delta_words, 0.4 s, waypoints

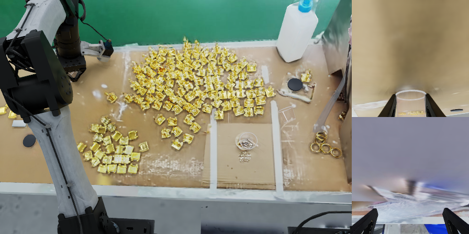R 543 463 81, 7 54 84, 100 -5 -5, 95. L -391 682 453, -33 93 -15, 37 -2 -93, 40. Camera 696, -12 91 40, 99 13 0

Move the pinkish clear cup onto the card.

R right 0 L right 2 up 32 near 11 tipaway 4 ccw 2 tipright 10 close 3
